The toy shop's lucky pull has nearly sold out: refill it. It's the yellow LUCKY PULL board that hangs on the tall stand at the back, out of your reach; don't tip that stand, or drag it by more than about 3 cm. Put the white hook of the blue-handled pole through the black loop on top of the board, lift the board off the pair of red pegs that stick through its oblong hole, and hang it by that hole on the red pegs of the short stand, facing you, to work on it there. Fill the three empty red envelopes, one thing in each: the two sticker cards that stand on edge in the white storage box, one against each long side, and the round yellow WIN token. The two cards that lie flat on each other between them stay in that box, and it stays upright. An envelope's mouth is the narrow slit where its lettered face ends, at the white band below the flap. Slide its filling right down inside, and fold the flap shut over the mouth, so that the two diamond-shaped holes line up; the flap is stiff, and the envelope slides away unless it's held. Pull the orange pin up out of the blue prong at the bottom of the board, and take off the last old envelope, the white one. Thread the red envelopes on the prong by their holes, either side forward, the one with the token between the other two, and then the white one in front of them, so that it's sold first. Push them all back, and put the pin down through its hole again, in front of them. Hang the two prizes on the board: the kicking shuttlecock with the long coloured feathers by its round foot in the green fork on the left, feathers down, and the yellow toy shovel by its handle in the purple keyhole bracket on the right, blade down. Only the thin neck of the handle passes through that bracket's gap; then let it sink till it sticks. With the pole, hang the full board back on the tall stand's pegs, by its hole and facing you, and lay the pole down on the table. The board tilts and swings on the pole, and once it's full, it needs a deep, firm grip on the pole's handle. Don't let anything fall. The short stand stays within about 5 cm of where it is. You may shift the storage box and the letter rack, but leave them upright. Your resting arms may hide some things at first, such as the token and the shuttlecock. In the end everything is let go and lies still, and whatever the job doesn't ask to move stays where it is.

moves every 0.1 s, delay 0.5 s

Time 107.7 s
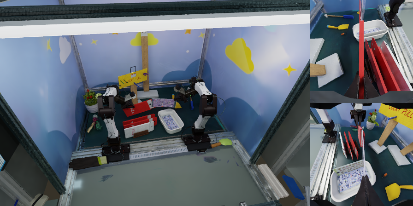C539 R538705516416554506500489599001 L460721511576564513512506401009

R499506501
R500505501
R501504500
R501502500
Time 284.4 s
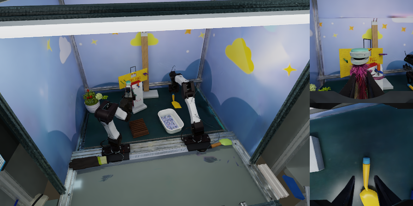C539 R546750601498593536600503498046 L450688532495460592599506508024

hold
hold
hold
hold
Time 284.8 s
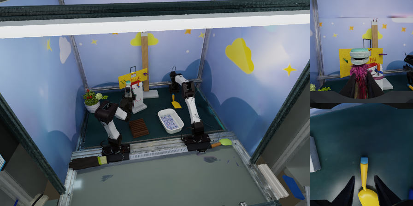C539 R547750601500594535600501497046 L450688532495460592599506508024

hold
hold
hold
R499506507501500500500 L498497503499501499500
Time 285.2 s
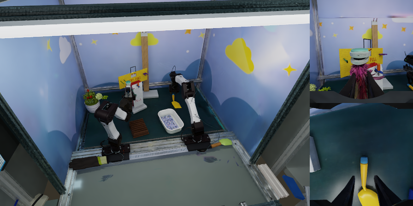C539 R547750601500594535600501497046 L450688532495461592599506508024

R499512515502501501500 L497495506497502499500
R498519518 L495495510497501499500
R498521518502499502500 L495498513497502500500
R501519514502500501500 L495503515498502501500
R503516512502501501500 L494504516498502501500
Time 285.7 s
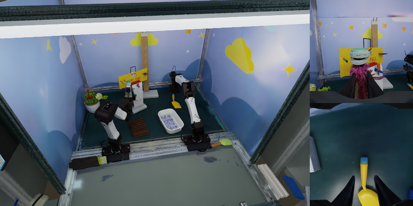C539 R547750601500594535600501497046 L451688532495461592599507508024

R502506511 L495504516499503501500
R501500509503501501500 L496504516499503501500
R500495508503500501500 L496504516499503501500
R499495508503500501500 L496504516499503501500
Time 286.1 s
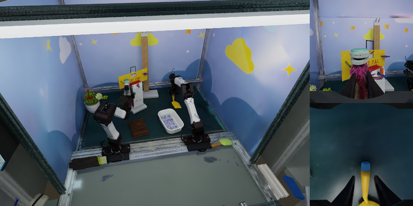C539 R547759603501595532600500497046 L448685534493462592600504509024

R499495507 L492502515500501501500
R500495506 L489500514501500500500
R500496505 L491500511
R500496504 L494503509
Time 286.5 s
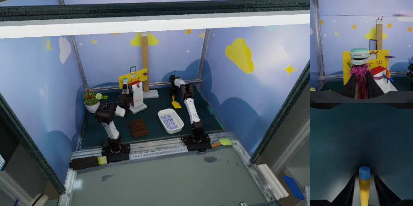C539 R548763604501595532600500496046 L444685538493463592600504509024

R500497503 L496506507
L496508506
L496510507
L497512507498500501500
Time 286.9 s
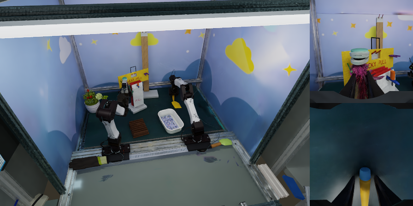C539 R548763605501594533600501496046 L442685542494463593600505508023

L497514508497499501500
L497514508497499501500
L498513507497500501500
L498512506497500501500
